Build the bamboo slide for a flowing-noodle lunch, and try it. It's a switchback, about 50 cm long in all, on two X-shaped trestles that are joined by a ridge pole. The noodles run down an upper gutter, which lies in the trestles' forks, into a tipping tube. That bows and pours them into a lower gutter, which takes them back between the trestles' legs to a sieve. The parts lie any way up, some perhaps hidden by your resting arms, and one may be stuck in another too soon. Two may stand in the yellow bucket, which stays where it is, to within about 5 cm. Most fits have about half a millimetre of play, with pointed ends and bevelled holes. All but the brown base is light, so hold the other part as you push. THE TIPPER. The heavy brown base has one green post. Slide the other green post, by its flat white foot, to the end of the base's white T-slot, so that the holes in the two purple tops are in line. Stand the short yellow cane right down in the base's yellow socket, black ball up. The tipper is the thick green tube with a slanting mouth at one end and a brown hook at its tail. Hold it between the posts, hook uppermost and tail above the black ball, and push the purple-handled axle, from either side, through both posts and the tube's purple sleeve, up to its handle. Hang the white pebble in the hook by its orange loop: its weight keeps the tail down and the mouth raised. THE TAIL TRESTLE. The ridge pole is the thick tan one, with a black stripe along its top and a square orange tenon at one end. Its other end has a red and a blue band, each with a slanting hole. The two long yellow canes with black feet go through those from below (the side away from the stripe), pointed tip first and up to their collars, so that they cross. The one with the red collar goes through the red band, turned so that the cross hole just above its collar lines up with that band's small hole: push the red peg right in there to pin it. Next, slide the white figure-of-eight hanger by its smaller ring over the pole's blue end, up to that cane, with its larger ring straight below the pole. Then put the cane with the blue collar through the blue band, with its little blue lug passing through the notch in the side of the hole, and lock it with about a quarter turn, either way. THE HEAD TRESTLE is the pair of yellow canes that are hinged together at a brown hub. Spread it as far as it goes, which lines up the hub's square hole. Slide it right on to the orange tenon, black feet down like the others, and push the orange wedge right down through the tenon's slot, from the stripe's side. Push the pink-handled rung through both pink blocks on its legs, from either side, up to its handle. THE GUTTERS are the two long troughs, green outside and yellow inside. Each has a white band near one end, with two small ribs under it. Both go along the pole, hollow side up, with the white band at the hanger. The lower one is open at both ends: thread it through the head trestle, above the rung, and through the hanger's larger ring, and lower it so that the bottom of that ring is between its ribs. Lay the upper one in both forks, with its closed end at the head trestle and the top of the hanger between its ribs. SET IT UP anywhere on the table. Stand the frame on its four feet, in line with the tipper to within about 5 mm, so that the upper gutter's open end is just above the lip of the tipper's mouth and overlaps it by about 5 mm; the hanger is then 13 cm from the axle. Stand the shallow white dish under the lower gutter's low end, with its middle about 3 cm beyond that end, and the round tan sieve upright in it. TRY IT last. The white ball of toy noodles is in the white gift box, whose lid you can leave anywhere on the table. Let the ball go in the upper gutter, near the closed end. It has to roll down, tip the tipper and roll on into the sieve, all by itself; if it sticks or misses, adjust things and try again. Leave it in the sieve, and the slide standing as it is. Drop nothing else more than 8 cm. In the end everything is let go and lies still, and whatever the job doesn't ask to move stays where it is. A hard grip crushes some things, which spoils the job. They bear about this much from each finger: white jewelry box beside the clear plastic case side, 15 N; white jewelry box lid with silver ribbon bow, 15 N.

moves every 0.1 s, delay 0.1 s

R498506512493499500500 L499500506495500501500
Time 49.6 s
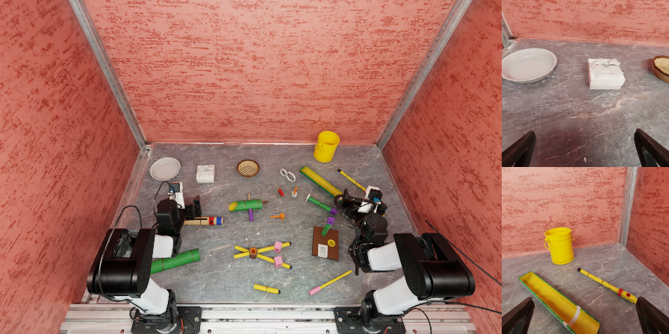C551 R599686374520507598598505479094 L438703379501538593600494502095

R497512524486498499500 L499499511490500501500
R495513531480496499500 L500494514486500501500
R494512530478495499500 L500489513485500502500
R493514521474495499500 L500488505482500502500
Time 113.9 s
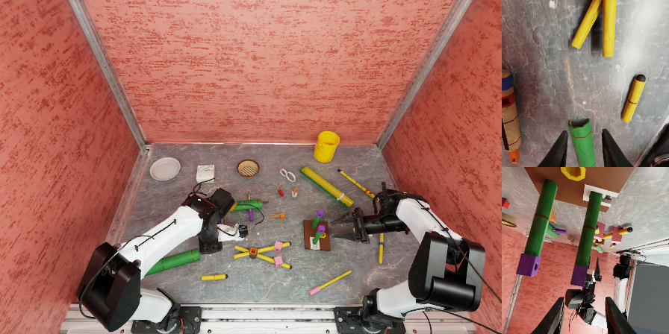C551 R565684336414551509504522403036 L467700332500600505519505402033

R498482491514493500500 L485486517497493498500
R498480489516492500500 L486484506497492498500
R497477487518490499500 L487482496496490498500
R495475484521487498500 L489483492497490499500
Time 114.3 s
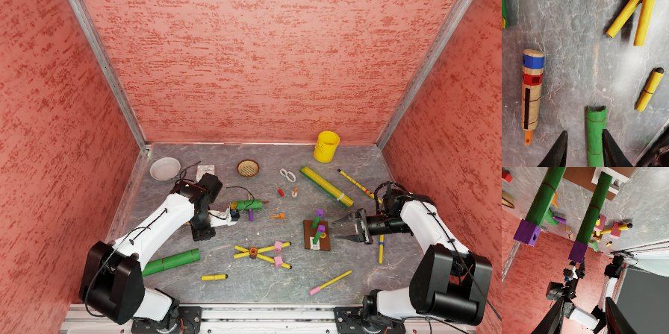C551 R564679333414551510511536408036 L462694338501600506528506404033

R492475483523485498500 L491485492498490499500
R491482484521484497500 L496491492499493499500
R490488486520483496500 L498496494498495499500
R488496490519481494500 L499499497499496499500
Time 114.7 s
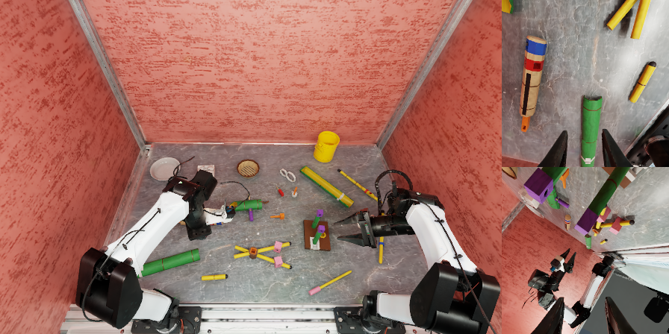C551 R563672329415551509524554420036 L459690337500600505534504406033

R487502493519480493500 L500499499499497498500
R488507497518480491500 L501499500500497498500
R489510500519480490500 L501499500500497498500
R490511504521480489500 L502499499
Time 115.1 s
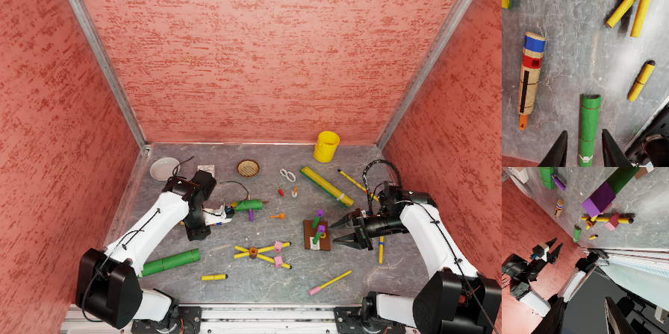C551 R558671325416554500540564435036 L459690336500600504536504407033

R490512506522480490500
R489512507522480490500
R489512508522480491500
R488512509523480491500
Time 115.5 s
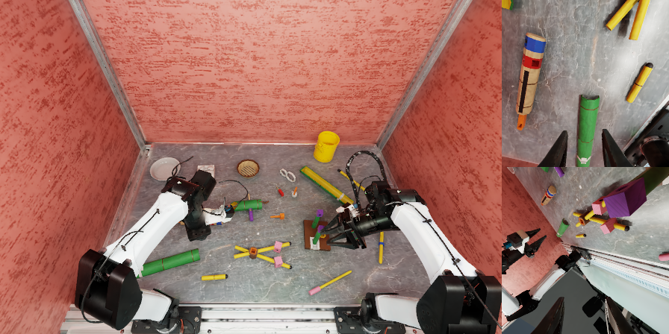C551 R553674325420560493557570456036 L459690336501600504537503407033

R488512510523480492500
R486511510523480492500
R485510511523481493500
R484509512524481494500
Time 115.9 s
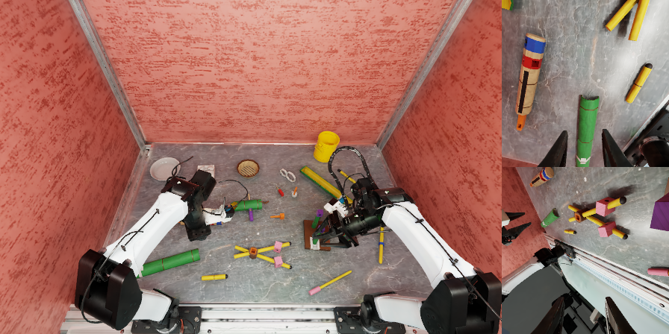C551 R548676324426566488567572482036 L459690336502600504538503407033

R483509513524481494500
R482508514524481495500
R480507514525481496500
R479506513525481497500
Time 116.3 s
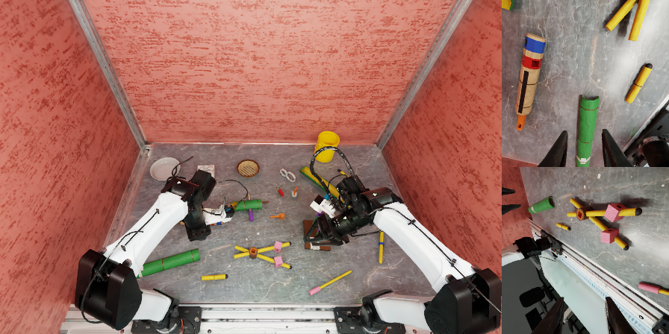C551 R543678323432571486571570509036 L459690336502600504538503407033

R478505513525481497500
R477504513525481498500
R475503513525481498500
R473502511525481499500
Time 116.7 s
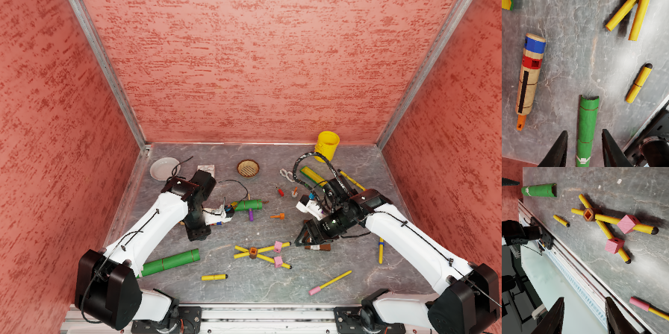C551 R535679323436576485567564539036 L459690336502600504538503407033

R472501511526481500500
R471499510526482501500
R470498510526482502500
R467496508526482503500
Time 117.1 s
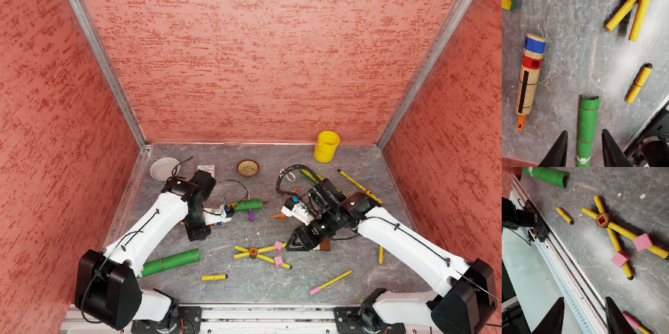C551 R528679321439578486558556560036 L459690336502600504538503407033

R466495508526482504500
R464496507526482505500
R462497507526483506500
R458502508525483507500
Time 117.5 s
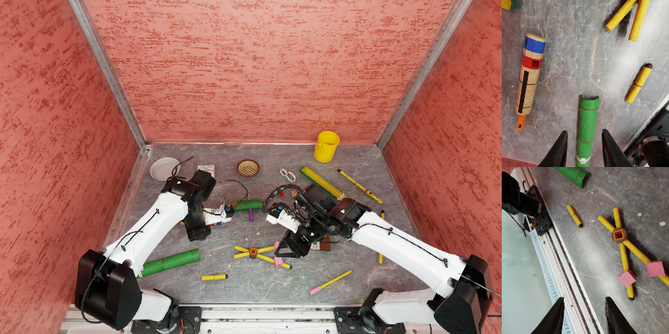C551 R520679318440579488542544580036 L459690336502600504538503407033

R455507509525484507500
R453516511523485507500
R453522512522487507500
R460523513519490507500
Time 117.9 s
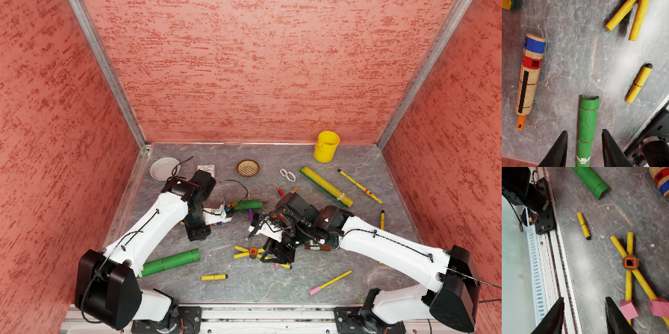C551 R508682316438578490524531592036 L459690336502600504538503407033

R463527511518491507500
R462528510517491508500
R460530508517490508500
R460532505517490508500
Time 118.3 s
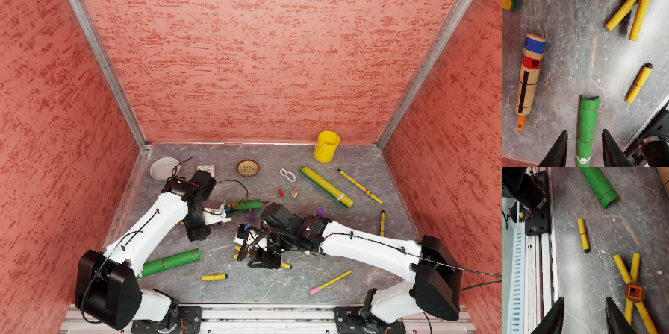C551 R499691316437577492512521597036 L459690336502600504538503407033

R464529504517491509500
R468524503516493509500
R473517505514495509500
R476513506512496508500
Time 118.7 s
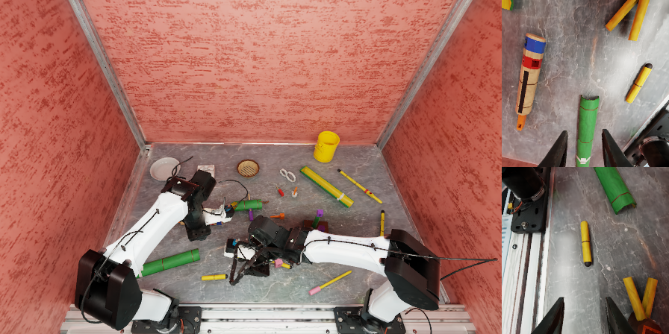C551 R490702314435576492501511599036 L459690336502600504538503407033

R480512505511497507500
R483512504510497506500
R485513503508497505500
R487512503508498504500
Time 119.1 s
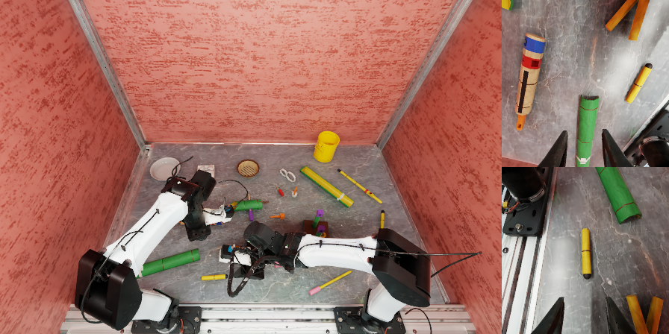C551 R487704313433574494497506600036 L459690336502600504538503407033

R488511504507498504500
R489511502507498504500
R489511503507498504500
R490511503506499504500
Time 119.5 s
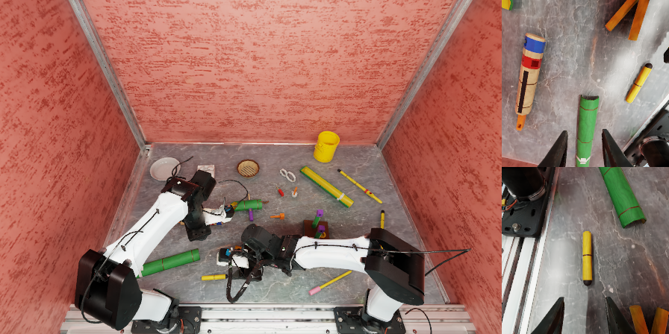C551 R484706313432573494494503600036 L459690336502600504538503407033

R492508504506500503500
R493506504505500503500
R494505505505500503500
R494505505504501503500
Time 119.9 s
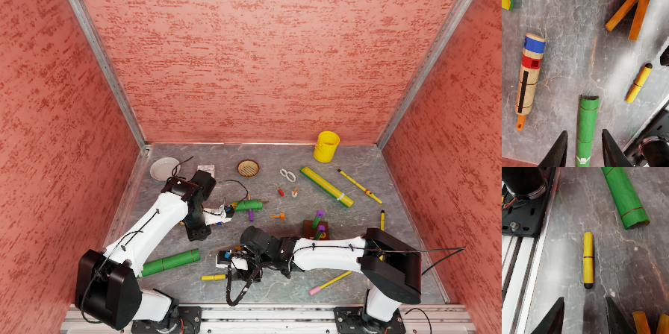C551 R484707312431573494493502600036 L459690336502600504538503407033

R495505504504501502500
R495506504504501502500
R496505504503500502500
R496502503503500502500
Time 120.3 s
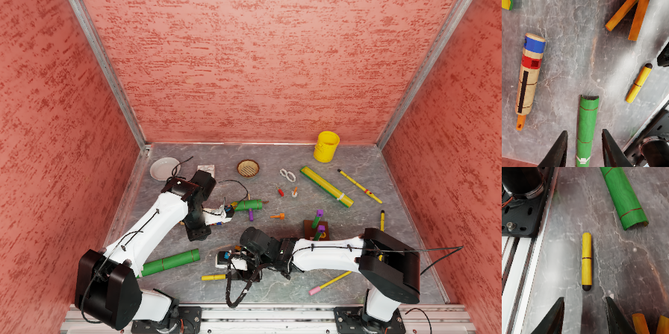C551 R483709313431572495493500600036 L459690336502600504538503407033

R497499503
R498497502
hold
hold
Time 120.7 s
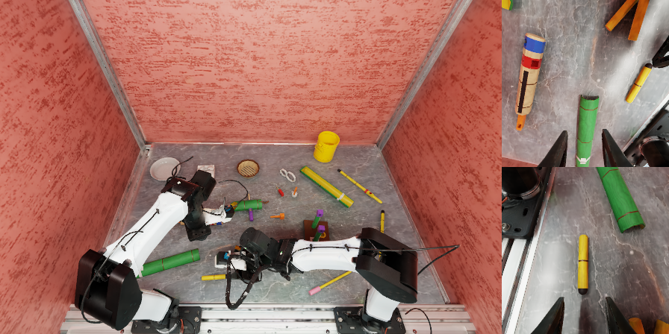C551 R482709314430571497493497600036 L459690336502600504538503407033

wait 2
R494507499
R488514498
R484519497
R483516499499501500500
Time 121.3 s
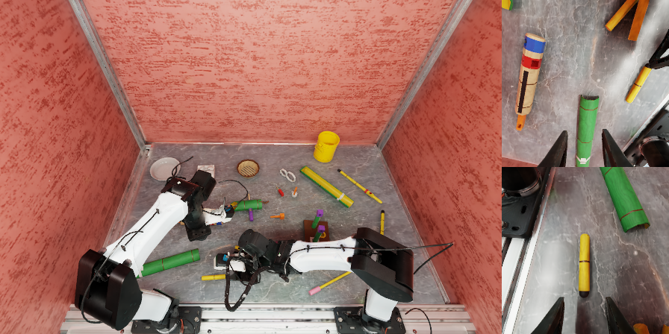C551 R481712313431572496492497600036 L459690336502600504538503407033

R481507502
R482496505500502504500
R483495504500502504500
R485496503499502503500
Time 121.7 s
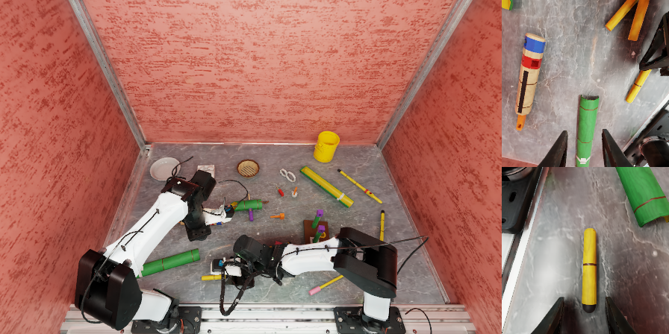C551 R479718312432573496491498600036 L459690336502600504538503407033

R486500502499502503500
R486501502499502502500
R487501502
R486500503
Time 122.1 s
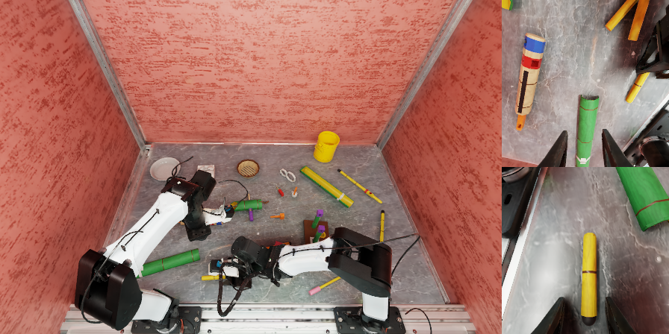C551 R477719312432573496491498600036 L459690336502600504538503407033

R488499503
R491499503
R494499502498502501483
R495499502498502500483
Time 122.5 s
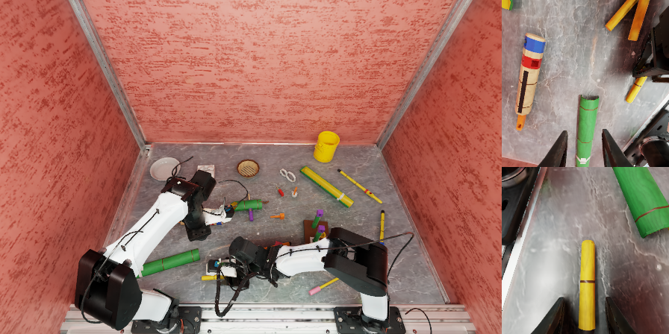C551 R475720312430572496492497600032 L459690336502600504538503407033

R495499502498501500491
R496499502
R498499501
hold
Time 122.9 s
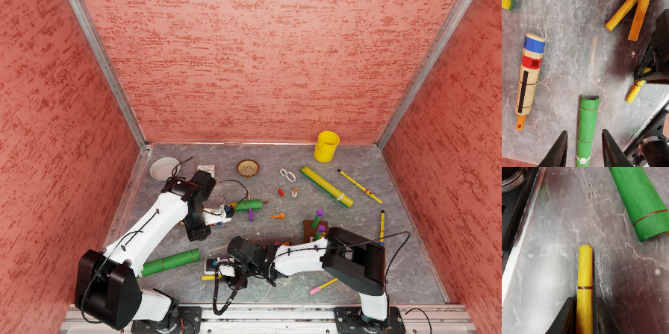C551 R473719312430571496492498600020 L459690336502600504538503407033

R501500500499500500493
R501500499500500500493
hold
hold
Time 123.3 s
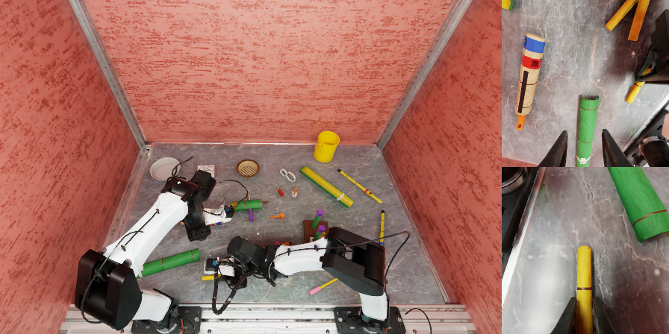C551 R473719312430571496493498600014 L459690336502600504538503407033

hold
hold
R501500500500500500486
R501500500500500500486
R501500500500500500488
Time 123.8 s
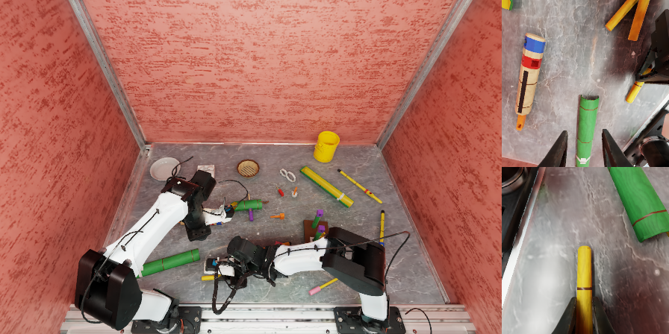C551 R473719312430571496493498600013 L459690336502600504538503407033

R501500500500500500488
R501500500500500500488
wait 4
R502486501
R503472502
R506455501
R506439500
R508426500
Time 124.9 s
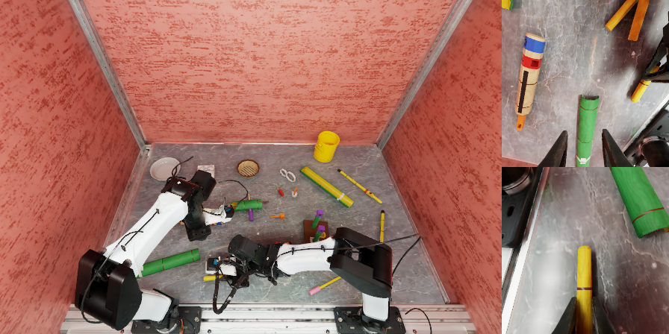C551 R476715312432573496493499600013 L459690336502600504538503407033

R513424498
R522430496500500500490
R528438494498501498490
R532449497496503497490
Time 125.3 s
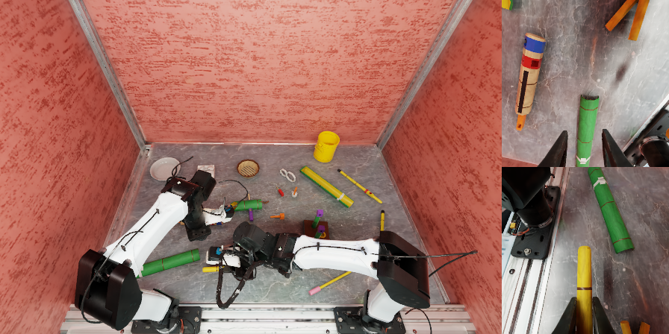C551 R479692311429570497494498600013 L459690336502600504538503407033

R533457500495504496490
R533468507492508495490
R531476511489511495490
R530484516486514496490
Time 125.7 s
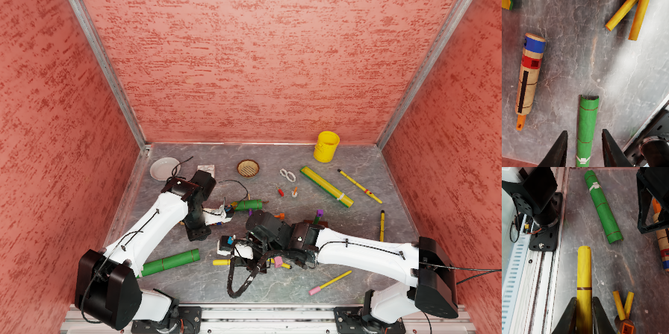C551 R488680313431572499500502600013 L459690336502600504538503407033

R528489518485516496490
R526490519484517497490
R525489519484518498490
R524487518484519499490
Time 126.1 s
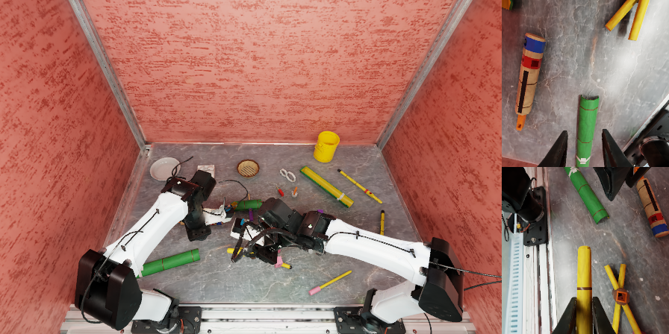C551 R498681320436577500518515597013 L459690336502600504538503407033

R524485518484519500490
R524485516484519500490
R524485515484519501490
R524485513484519501490
